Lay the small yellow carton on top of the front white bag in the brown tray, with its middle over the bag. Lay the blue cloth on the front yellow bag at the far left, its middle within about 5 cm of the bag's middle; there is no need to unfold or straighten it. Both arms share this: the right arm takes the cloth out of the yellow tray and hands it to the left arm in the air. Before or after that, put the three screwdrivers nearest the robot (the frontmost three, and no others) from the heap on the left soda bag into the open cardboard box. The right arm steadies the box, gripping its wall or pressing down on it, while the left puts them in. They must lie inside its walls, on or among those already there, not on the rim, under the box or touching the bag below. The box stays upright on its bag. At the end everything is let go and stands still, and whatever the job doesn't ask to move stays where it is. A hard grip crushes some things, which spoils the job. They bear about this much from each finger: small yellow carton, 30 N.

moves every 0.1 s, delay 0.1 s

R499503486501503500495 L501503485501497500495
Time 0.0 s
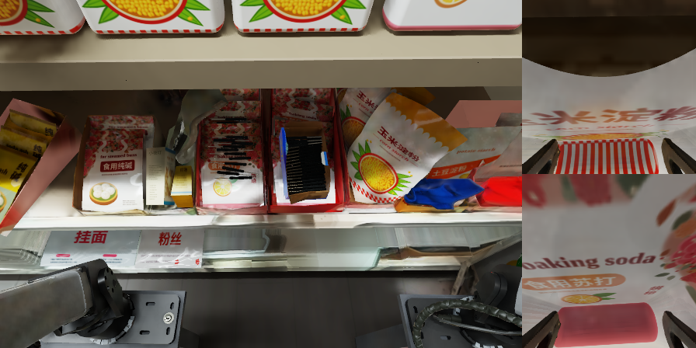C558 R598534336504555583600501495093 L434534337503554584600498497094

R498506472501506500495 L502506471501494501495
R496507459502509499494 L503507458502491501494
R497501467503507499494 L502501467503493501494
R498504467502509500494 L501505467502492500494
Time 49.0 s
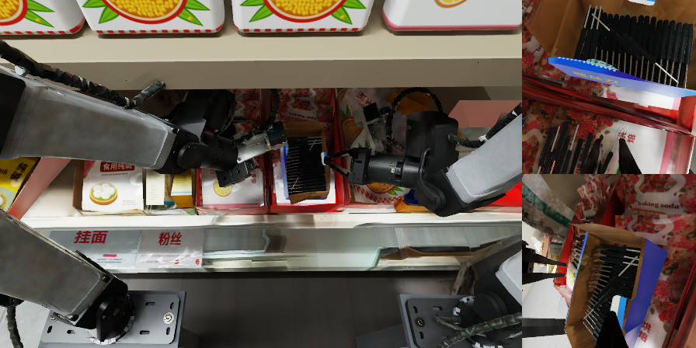C558 R534630339422543546562564545000 L498632338550577539524530408018

R501503500 L489511490506520509500
R502503500 L490510491505518508500
R502503500 L489511491504517507500
R501503499 L493510490502513505500
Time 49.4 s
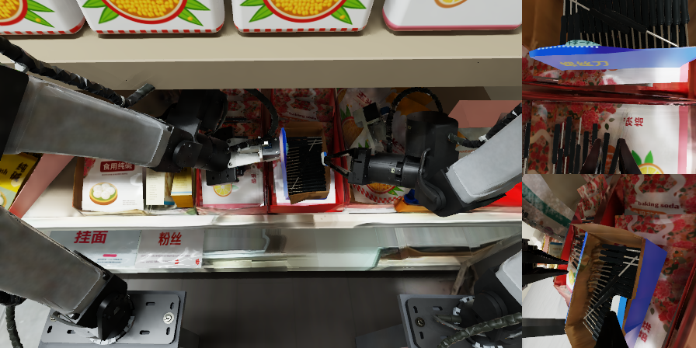C558 R534630339422543546562564545000 L494634339548579538505541409018

R501503499 L494509489501512504500
R501503499 L494508490501512504500
R501503500 L492508491502512504500
R501502499 L492509491502512504500
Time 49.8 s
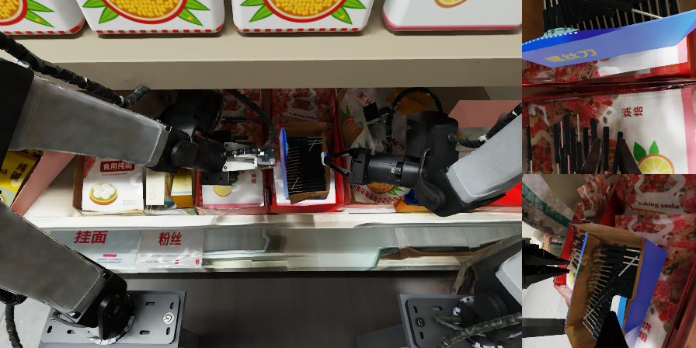C558 R534630339422543546562564545000 L492635339546580538493545411018

R501503499 L493509490501511504500
R501503500 L496506491500509502500
R501503500 L499504491499506500500
R502503500 L500503491498504499500
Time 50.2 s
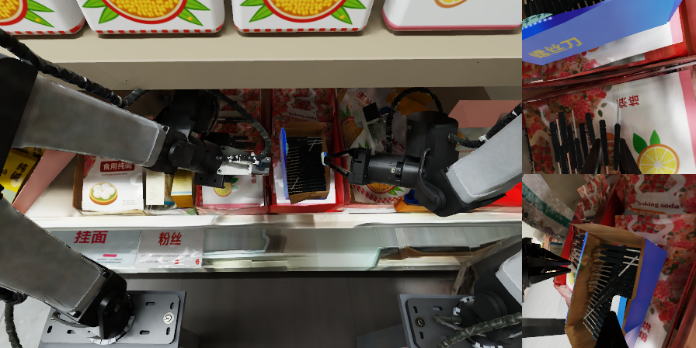C558 R534630339422543546562564545000 L490637339545581537484548414018

R502503500 L500503491497503498500
R501503499 L500503491497503498500
R501502499 L500503491497502498500
R501503499 L501502492497502498500
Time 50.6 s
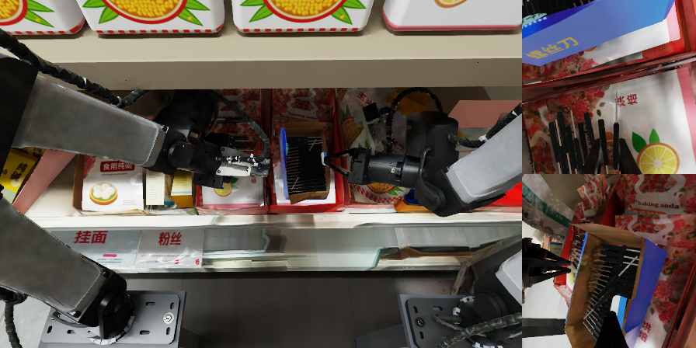C558 R534630339422543546562564545000 L490637338545582536482548414018

R501503499 L501501494497501498500
R501503499 L501499497
R501502499
R502503500
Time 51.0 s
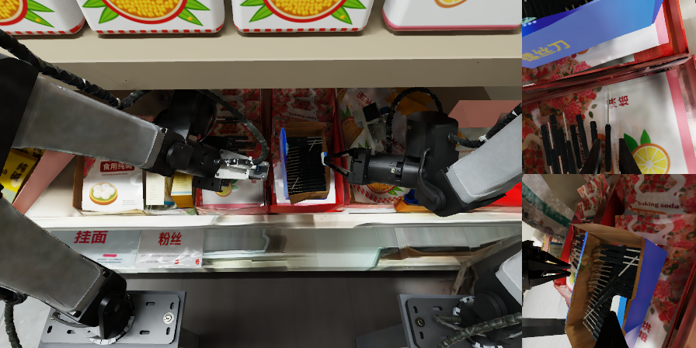C558 R534630339422543546562564545000 L490638337546582534482546413018

R501502500
R501503499
R501503499 L500499501
R502502500 L500498502
R502503500 L500498502
R501503499 L500498502
R501503499 L500498502
R501503499 L500498502
R501503499 L500498502
R501503499 L500499501
R501503499 L501499501
R502502500
R501503499
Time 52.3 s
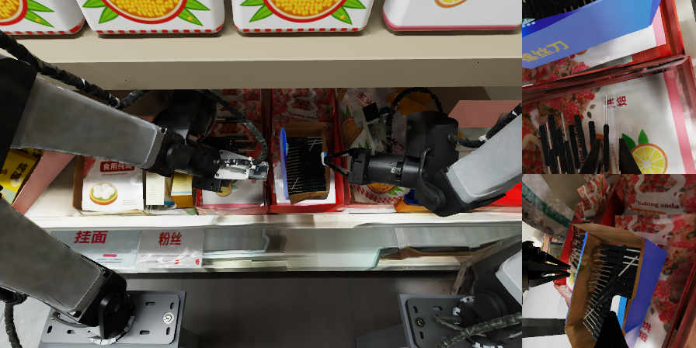C558 R534630339422543546562564545000 L490638336547582533482545413018

R501503499 L500501504502500500500
R501503499 L500503506
R502502500 L500504507
R502502500 L500507507502499500500
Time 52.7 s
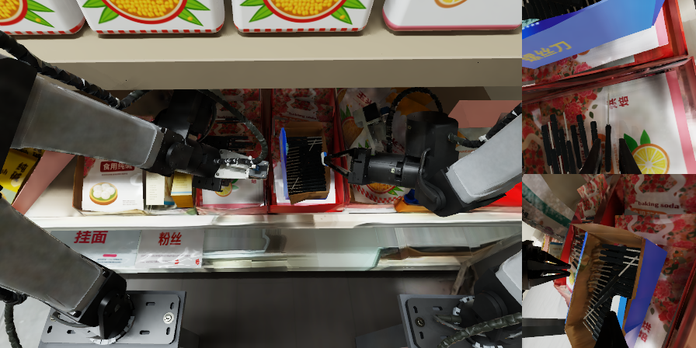C558 R534630339422543546562564545000 L490638337547581534483546413018

R501503499 L500509506
R501503499 L500510506
R501503499 L499510505
R501502500 L499510504
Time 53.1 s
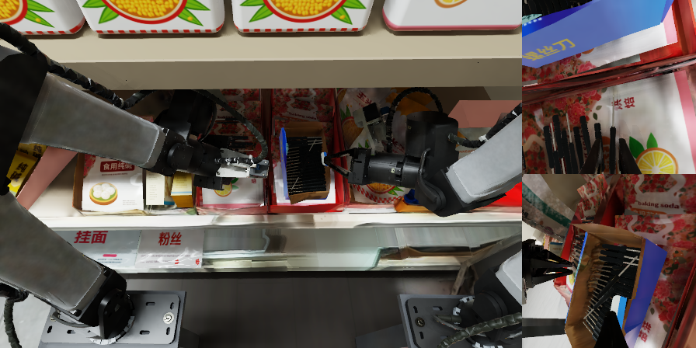C558 R534630339422543546562564545000 L490639338547581535483548414018

R501502500 L499510504
R501502500 L500510504
R502503500 L499510504
R501503500 L499509504
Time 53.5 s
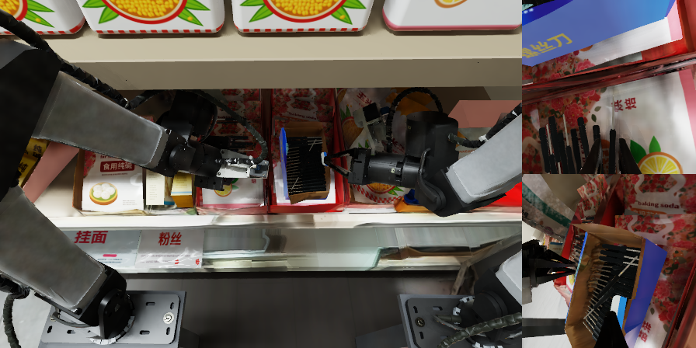C558 R534630339422543546562564545000 L490640339547581535484547414018

R501503499 L499509505
R501502499 L500500500
R501502500 L500500500500500500500
R502503500
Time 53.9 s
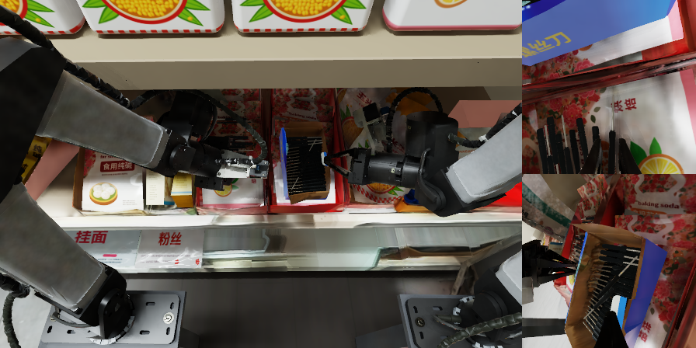C558 R534630339422543546562564545000 L490640339548581535484547413018

R501503500
R501503500 L499503499499500501495
R501502499 L499505498499500501495
R501502500 L499505498499500501494
R501502500 L499505498499500501495
R501503500 L499505498499500501495
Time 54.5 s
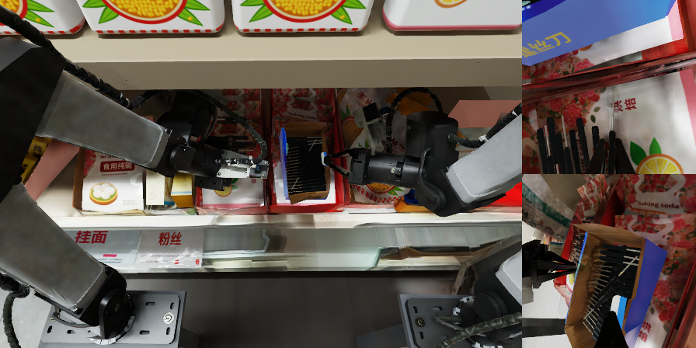C558 R534630339422543546562564545000 L490640339548581535484547413009

R502503500 L499505498499500501495
R502503500 L499505498499500501495
R501502500 L499505498
R501502499 L499504498
R501502499 L499504498499500501507
R501502500 L499502497
R501503499 L499499495
R501502500 L499499496
R502502500 L498499496
R502503500 L498499496
R501502500 L498500496
R501502499 L498500496
R501502499 L498499496
R502503500 L498499496
R501503500 L498500497
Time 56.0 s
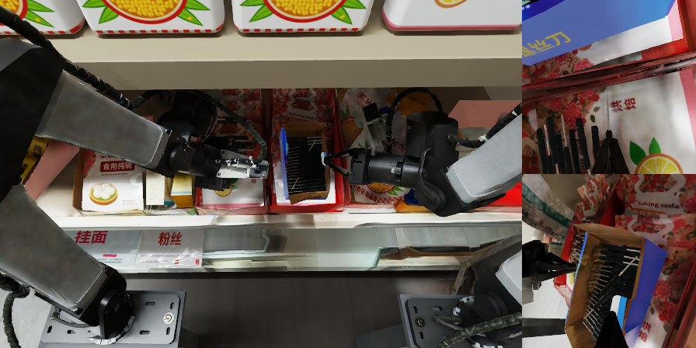C558 R534630339422543546562564545000 L490640339547581535484547413005

R501502499 L499499498
R501502499
R502502500
R501502500
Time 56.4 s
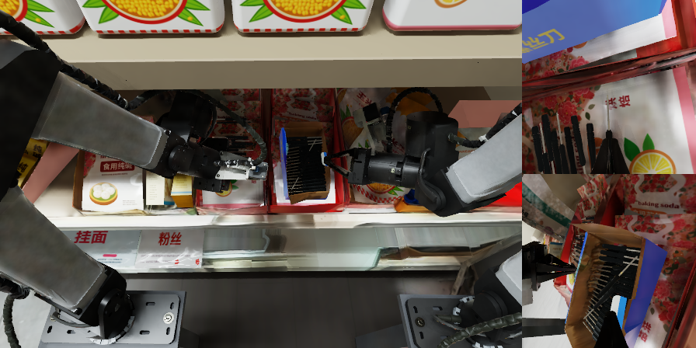C558 R534630339422543546562564545000 L489641338546582534484546413005

R501503499 L501498502
R501502499 L501498502
R501502500 L501499502
R501502500 L502499502
R502503500 L502499502
R502502500 L501499502
R501502500 L501499502
R501502499 L501499502
R501502499 L502499501
R501502500 L501499501
R501502500 L501499502
R501503500
R502502500
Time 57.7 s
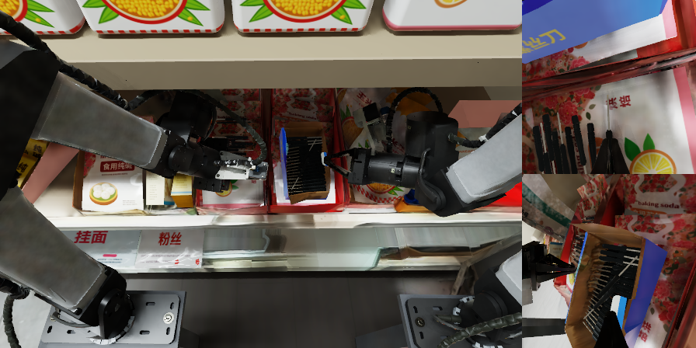C558 R534630339422543546562564545000 L489641338546582535484546413005

R501502500
R501502500
R501502499 L504487494496495496500
R502502500 L508475487492490492500
R501502500 L511471487489484488500
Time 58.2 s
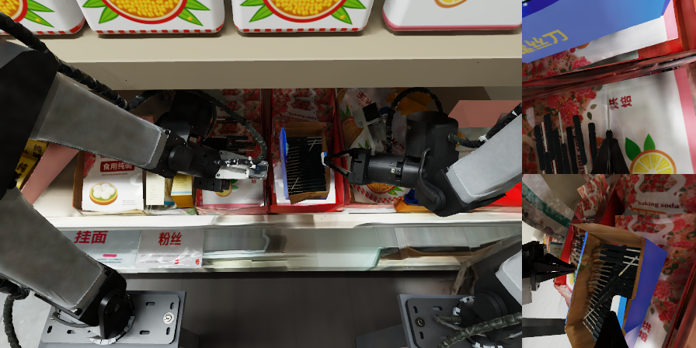C558 R534630339422543546562564545000 L490639338547581535486546412005

R501502500 L513475488486481486500
R501503499 L512488491483479486500
R502502500 L512494493482479486500
R501502500 L514491497483478485500
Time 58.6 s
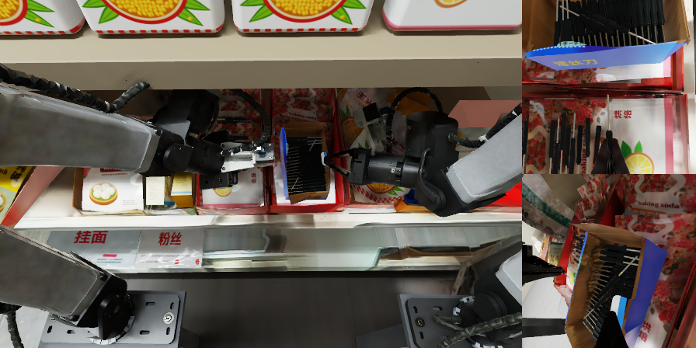C558 R534630339422543546562564545000 L494632335551578535506537407005

R501502500 L515488499485478484500
R501503499 L516486501486478484500
R502502500 L517484504487478483500
R502502500 L518483505488478483500
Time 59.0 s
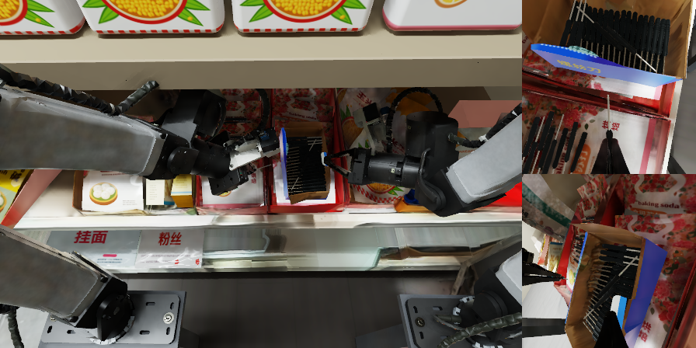C558 R534630339422543546562564545000 L497632333554577533529520406005

R501502500 L518482506488478483500
R501502499 L522482508489477483500
R501503499 L525481511489477483500
R501503500 L533483518494476486500
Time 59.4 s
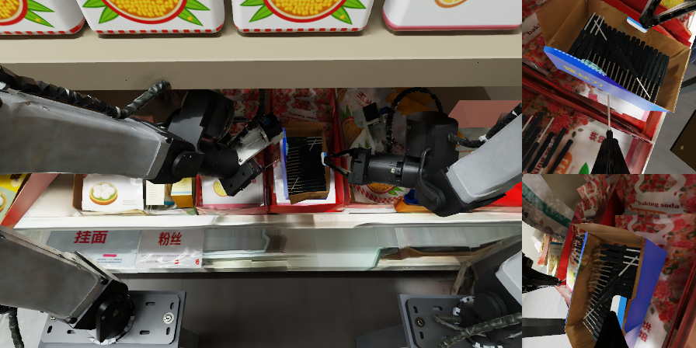C558 R534630339422543546562564545000 L502629332558574534549502413005

R501502500 L538486526499474491500
R501502500 L534491526501476495500
R502503500 L530494528503476496500
R502502500 L525495529504476497500
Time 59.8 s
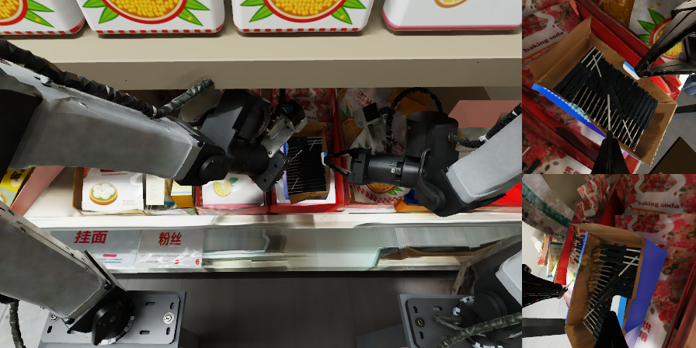C558 R534630339422543546562564545000 L515627334558571540562493422005

R501502500 L523496530504477498500
R501502499 L520496527504480498500
R501503499 L513500523504484501500
R501502500 L505505519503487504500
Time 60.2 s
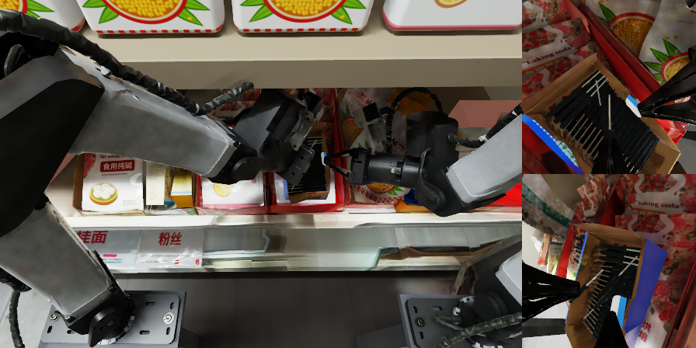C558 R534630339422543546562564545000 L523627339552570549574492433005

R501502499 L500508516502490506500
R501502500 L498509513501491507500
R502502500 L497510511501493508500
R502502500 L498511509500494508500
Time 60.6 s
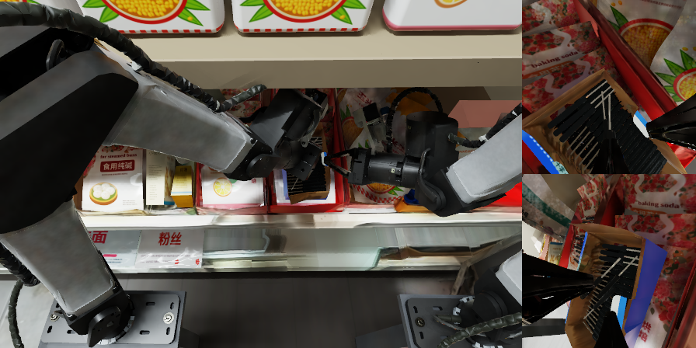C558 R534630339422543546562564545000 L525629342546571553579495439005

R501502500 L497512508500494508500
R501502499 L496511508500495508500
R501502499 L496508507501495506500
R502502500 L496505506501496505500
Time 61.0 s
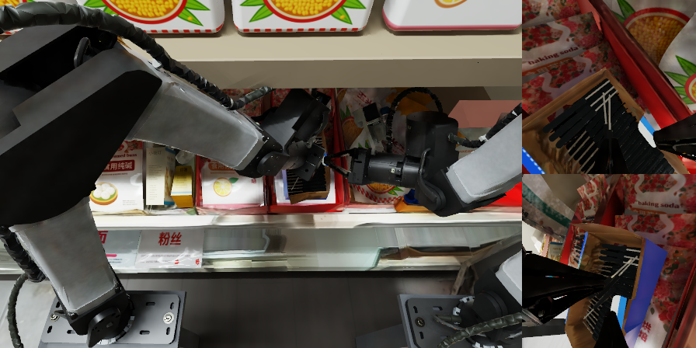C558 R534630339422543546562564545000 L526632343541574553581498441005

R501502500 L496503505502496504500
R501502500 L497502505502497503500
R501502500 L497502505502497503500
R502503500 L497502506501497503500
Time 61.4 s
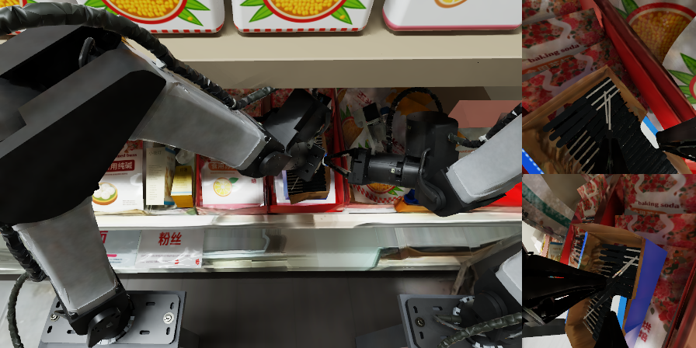C558 R534630339422543546562564545000 L525632343539575554581499442005

R501502500 L497502505501498502500
R501502500 L498501503
R501502499 L498501501
R502502500
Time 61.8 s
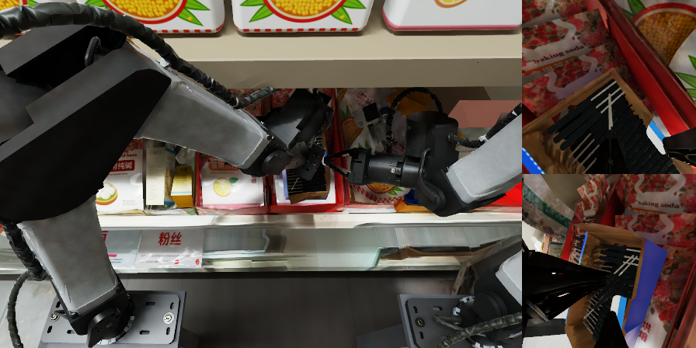C558 R534630339422543546562564545000 L525633344537575555582501443005

R501502500
R501502500
R501502499 L500501499500500500514
R502502500 L500500500500500500511
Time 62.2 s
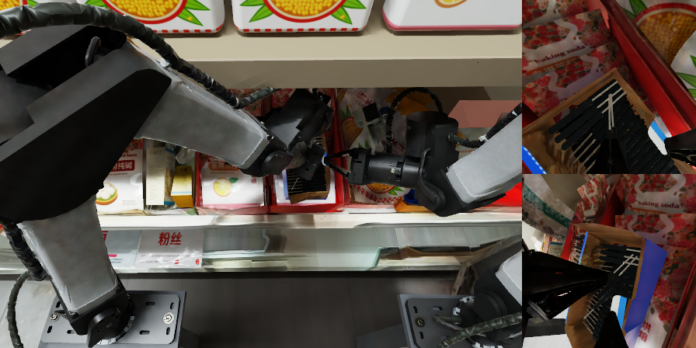C558 R534630339422543546562564545000 L525633344537575556582502443007

R501502500 L500500500500500500506
R501502500
R501502500
R502502500
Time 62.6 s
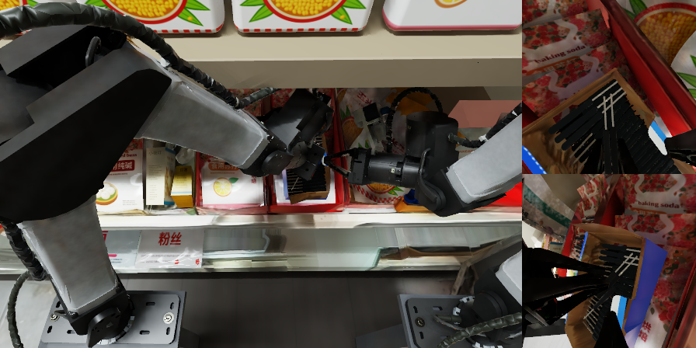C558 R534630339422543546562564545000 L525633344537575556582502443016

R501502500 L499489496501503495500
R501502500 L499478491503506489500
R501502499 L488476483502513489500
R502502500 L478472479501518490500
R501502500 L484476487502515492500
R501502500 L481484485501518495500
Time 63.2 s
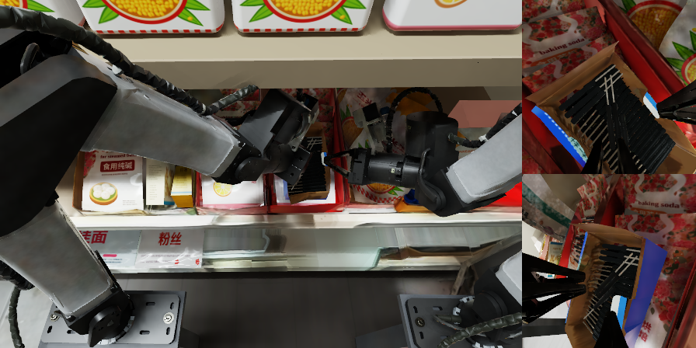C558 R534630339422543545562564545000 L519629340546572552578496437016

R501502500 L478493479499523498500
R502502500 L478496480498521499500
R502500500 L476494481504519504511
R501499500 L476496480509519509511
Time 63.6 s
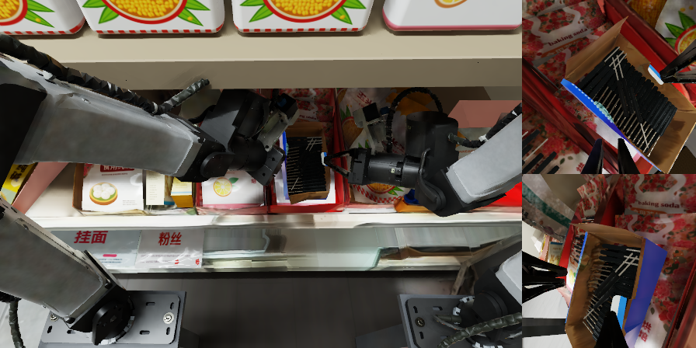C558 R534630339422544545562564545000 L510627337553572545569495427018

R502492498498503498500 L469500479512519514516
R504486496497505498500 L465501485514518516510
R510481490495512496514 L464502488515517517514
R513476485494518496505 L463503489516516518509
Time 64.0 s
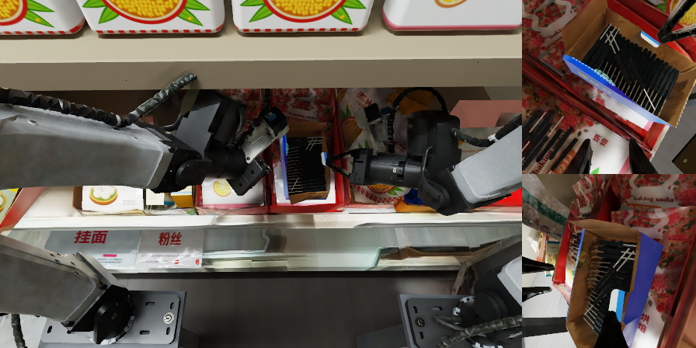C558 R536630337426549546566564539002 L501627333550574544556511418038

R514473483494521500500 L462504490516516518514
R516472485494524503500 L462503491517516519510
R519478484492526505513 L459504493515516519515
R520481482491526505513 L457504493513516520511
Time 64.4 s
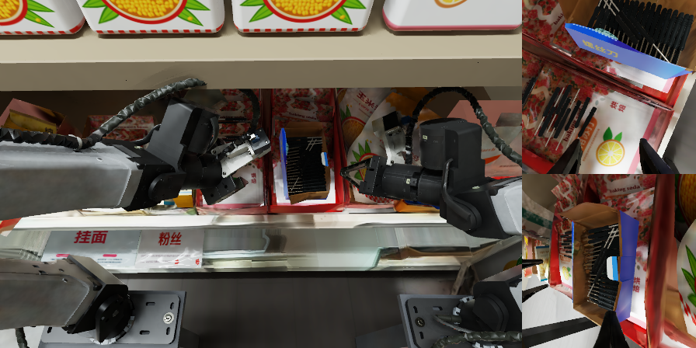C558 R542627328438558553575563519003 L489628330543575550541532415056

R518480484492525506515 L454505495506515520520
R517482486493523506507 L454506494499515519515
R514486489494520506500 L462507492495514516507
R514488489494519506507 L466503492493515515514
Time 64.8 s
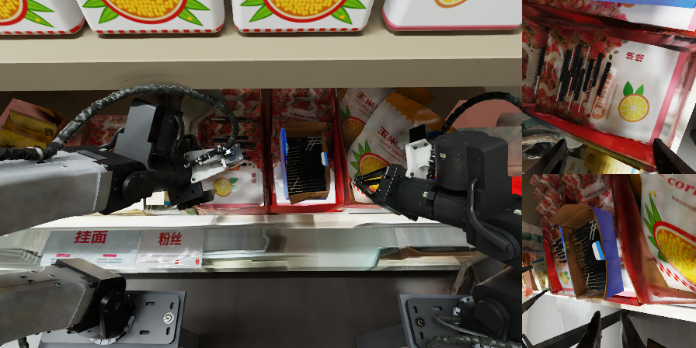C558 R548624321450564559576564495019 L473630331531580551527544414078

R514486489494519506507 L467501493493515514514
R512483492496518506505 L468502493492514513508
R514480494497521507508 L481503491493512508500
R516475497499524508508 L496502489495510503500
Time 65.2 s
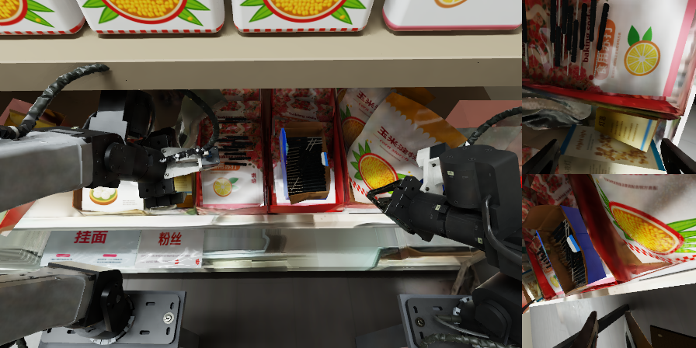C558 R554626314461571558575561475027 L461631331521587544513542410092

R520473502500527510512 L504500491497508499500
R523471506502529511508 L505498494498505498500
R525474509503530511512 L506497496499504497500
R526474511504530511508 L505497497499503497500
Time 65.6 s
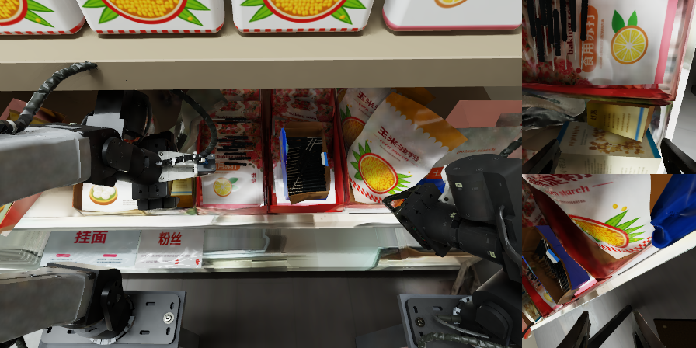C558 R562626309474577559566558453042 L459632330520589540507540408092

R526473513505530511512 L505496498500502497500
R525472514505530511508 L503496500
R524472514506529511513 L502496501
R524472514507528510509 L501497501
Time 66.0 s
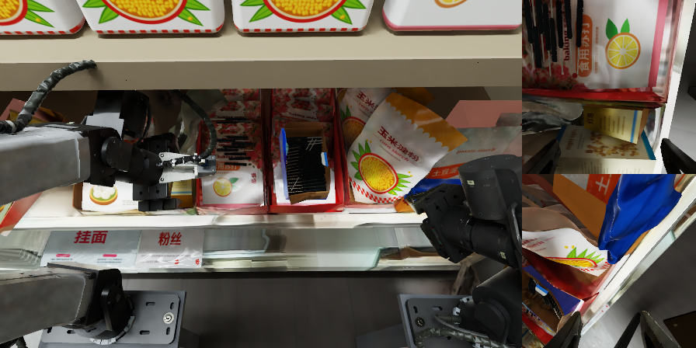C558 R572626308490581558548555431056 L461632329523589538506538408092

R526474516507528510512
R527475518507527509508
R528477522508521508508
R524478524509513507505
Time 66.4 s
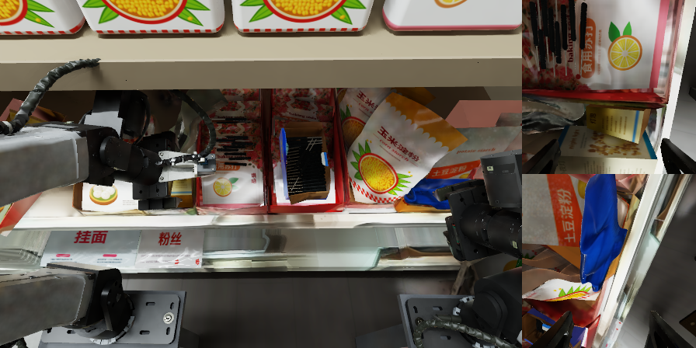C558 R584626307506584554523551417070 L461631329524589539506539408092

R518477527510506506500
R512474531513500504505
R508472535515497502500
R508472536516496501500
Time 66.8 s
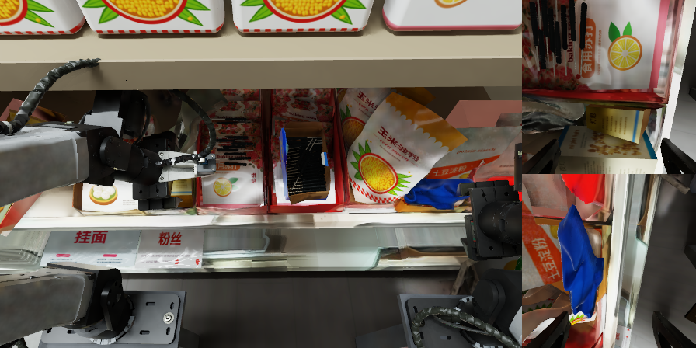C558 R592628306509588546507545411076 L461631329524589539506539408092

R508471535517496500500
R508471535517497499500
R508470534517497498500
R509470534517498498500
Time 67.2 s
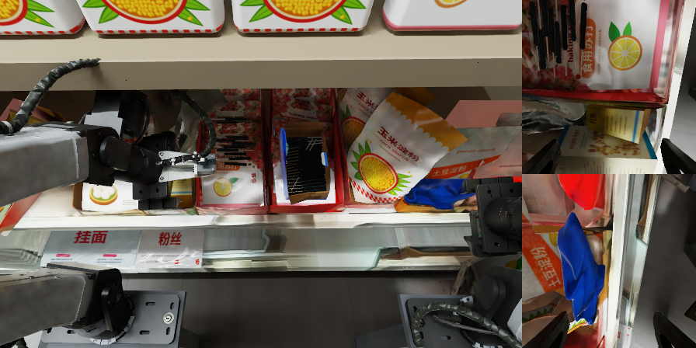C558 R594629307507589544506544410077 L461631329524589539506539408092

R511471533517499498500
R510471533517499498500
R507471532517498497500
R505470531517497497500
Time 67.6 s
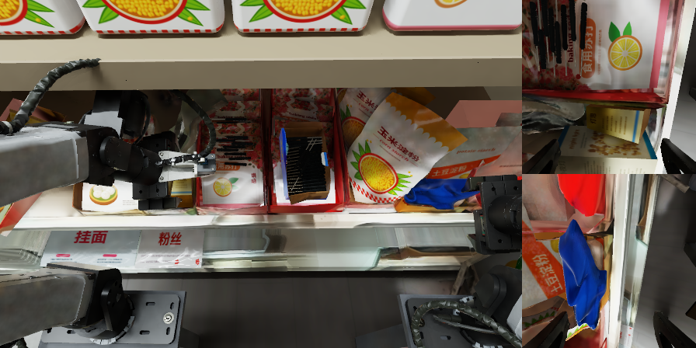C558 R596629308507590544504544410077 L461631329524589539506539408092

R505470530517498496500
R505470530517498497500
R505471529517498497500
R505473527516499497500
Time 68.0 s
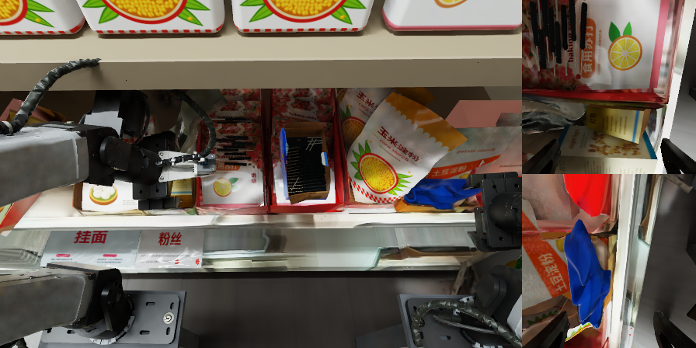C558 R596627310507588546505546411077 L461631329524589539506539408092

R504481520512499497500
R503488513508500498500
R502494508504500499500
R501497504
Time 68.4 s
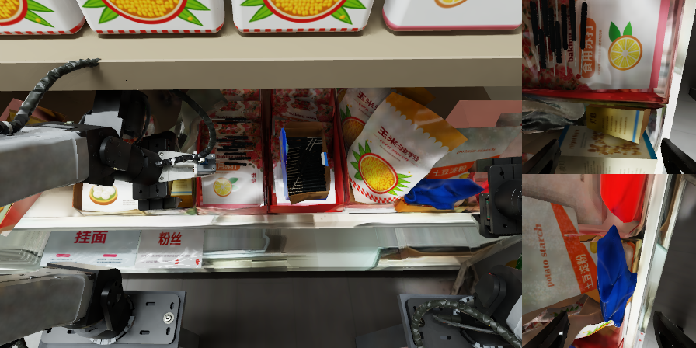C558 R597622315508583556507555417077 L461631329524589539506539408092

R501498502
hold
hold
hold
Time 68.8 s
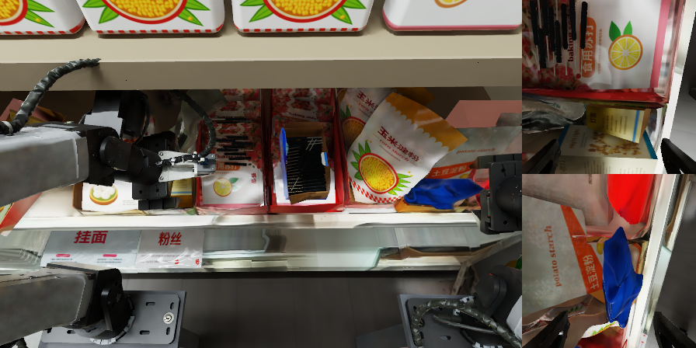C558 R597621316508581557508557418077 L461631329524589539506539408092

R500502499
R500502499
R500502499
hold
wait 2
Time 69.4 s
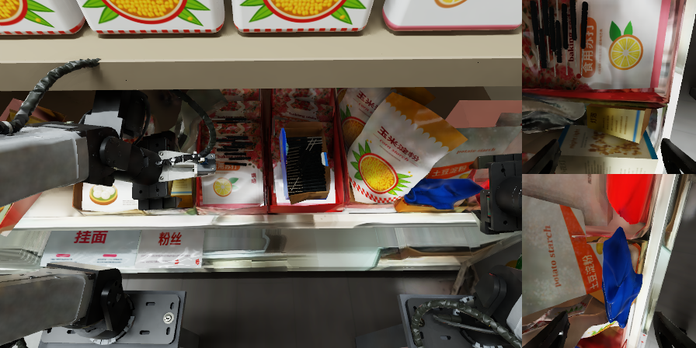C558 R597621316508582557508557418077 L461631329524589539506539408092

hold
R498512504495500503500 L500511507496501504500
R497524509491499507500 L500521514493503508500
R496531513488499509500 L500529516491502509500
R496527515491499509500 L500525517494501508500
R498514516497500507500 L500516515498500505500
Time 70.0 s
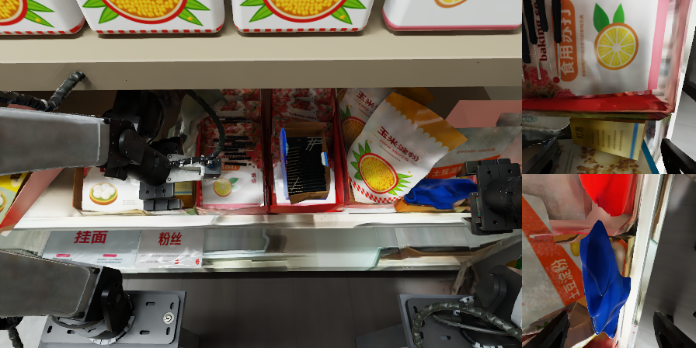C558 R596631316501590544505544410077 L461639330518594530503530405092

R499508517501500504500 L500512512499500503500
R500507514501500503500 L500510509
R499509510 L501510508499500501500
R499507507 L501507506
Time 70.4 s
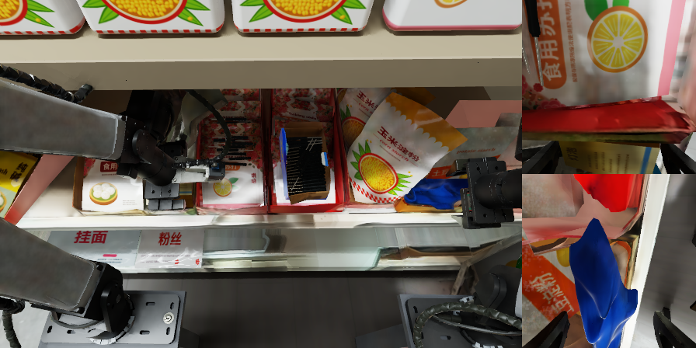C558 R596636320497591540504540409077 L460644332515595527502527404092

R499505506501501501500 L501504505
R499506505499501502500 L500501504
R499509503498501502500 L500501504
R499509503498501503500 L500501503
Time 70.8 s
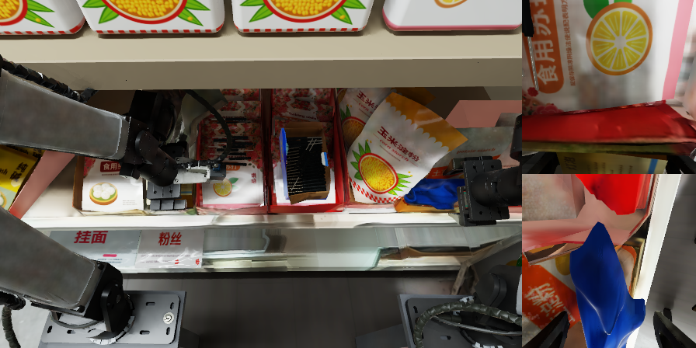C558 R596638322496592540504540408077 L461645333515595527501527404092

R499508503 L501501503
R499505503499500502495 L500501502499500500495
R499502502500500501495 L500500502499500500495
R499501501500501501494 L500500500499500500494
